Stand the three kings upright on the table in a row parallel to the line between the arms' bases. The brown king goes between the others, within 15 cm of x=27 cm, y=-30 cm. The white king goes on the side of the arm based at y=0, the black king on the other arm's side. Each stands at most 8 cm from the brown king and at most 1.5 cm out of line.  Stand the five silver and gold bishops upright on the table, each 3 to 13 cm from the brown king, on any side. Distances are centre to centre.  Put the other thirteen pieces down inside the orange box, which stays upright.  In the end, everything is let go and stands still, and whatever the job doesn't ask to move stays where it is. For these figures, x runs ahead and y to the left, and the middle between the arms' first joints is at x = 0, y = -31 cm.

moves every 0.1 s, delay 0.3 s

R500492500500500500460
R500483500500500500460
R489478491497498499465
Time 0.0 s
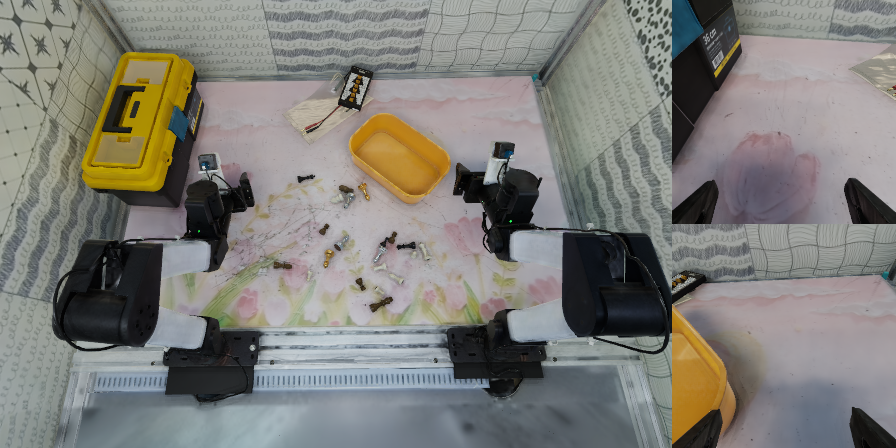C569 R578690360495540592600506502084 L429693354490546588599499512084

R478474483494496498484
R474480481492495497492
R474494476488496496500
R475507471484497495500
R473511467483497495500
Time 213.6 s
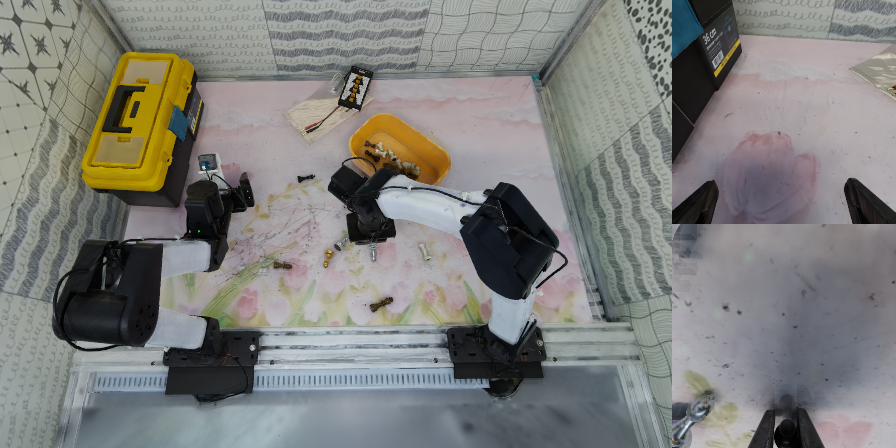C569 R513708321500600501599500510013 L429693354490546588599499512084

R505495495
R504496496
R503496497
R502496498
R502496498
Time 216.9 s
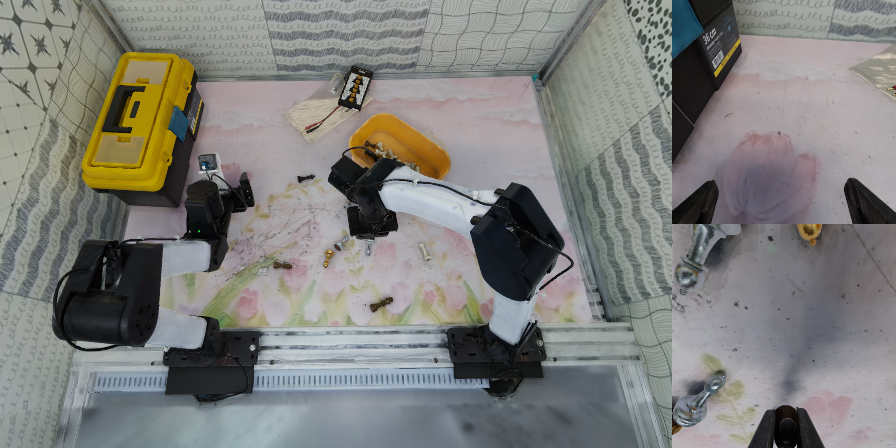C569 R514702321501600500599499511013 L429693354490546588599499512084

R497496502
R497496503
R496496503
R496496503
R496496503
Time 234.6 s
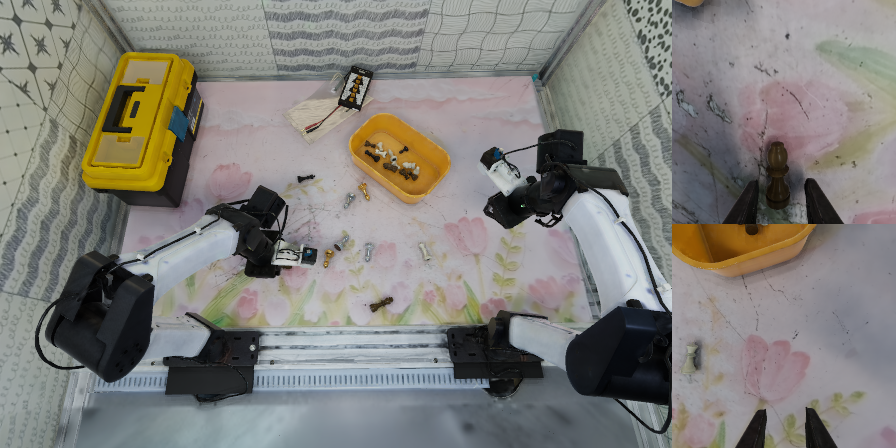C569 R578681328481594528586502551025 L459707303517599497491498400030

L503505502
L502504502
L502503501
L502502501
L502502501
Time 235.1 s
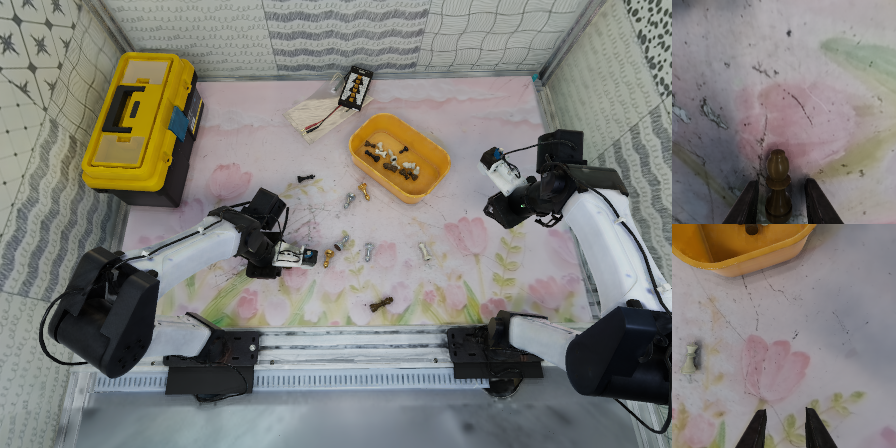C569 R578681328481594528586502551025 L460709303517599497491499400030

L502502500
L501502500
L501502500
L501501500
L501501500
L502501500
L501501500
L501501500
L502501500
L501501500
L501501500
L501501500
L502501500
L501501500
L501501500
L501501500
L501501500
L502501500
L501501500
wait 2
L501502499500500499470
L501502499500500499470
L499501497499500500485
L499501497499500500485
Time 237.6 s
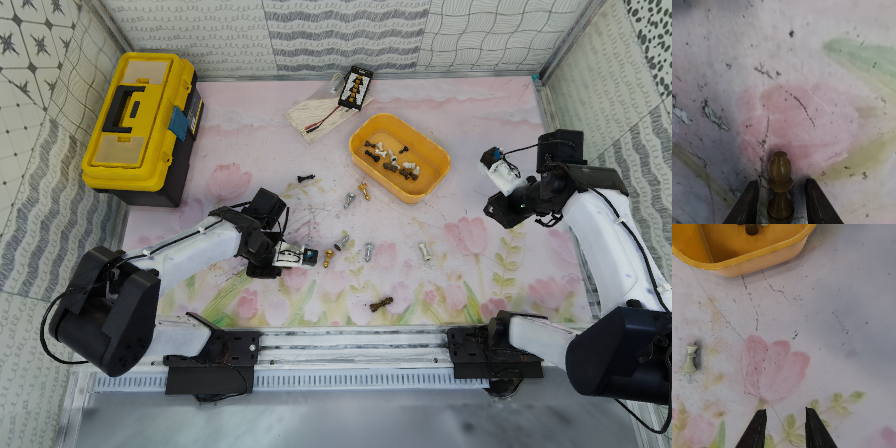C569 R578681328481594529586502551025 L460709304518598499491501400016

L499501497499500500485
L499501497
L499501497
L499501497
L499501497
L499501497
L499501497
L499501497
L499501497
L499492497
L499484497
L512472510500496497490
L527462525502491495490
L537464536504488493490
L538473535502486493490
L533484530499485494490
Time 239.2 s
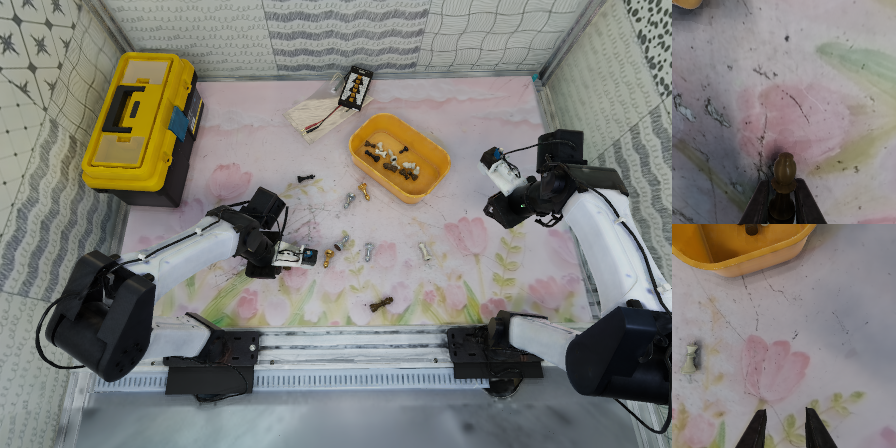C569 R578681328481594529586502551025 L462704305519598499492501400016

L526488524499487495490
L529486527501487494490
L532484530502486493490
L538483536504485492490
L532485532504487493490
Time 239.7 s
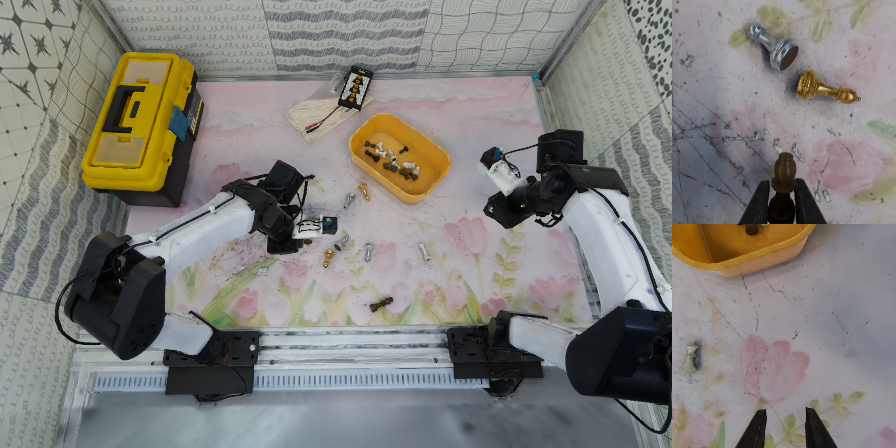C569 R578681328481594529586502551025 L474698316525597503505502400016

L532484533504487493490
L533484535504486492490
L538482540504485491490
L532484534504488492490
L533484534504487492490
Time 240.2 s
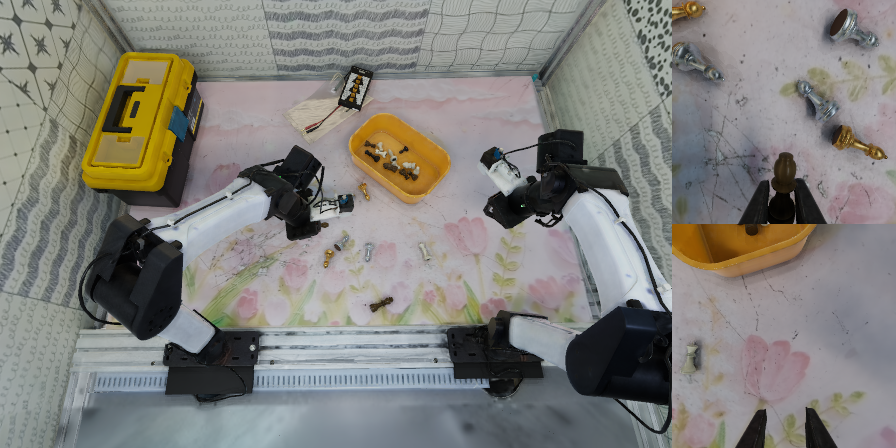C569 R578681328481594529586502551025 L484695325530595508518503402016

L535483535504487492490
L540482539505486492490
L533484535505487493490
L531484535505486493490
L531484537505485493490
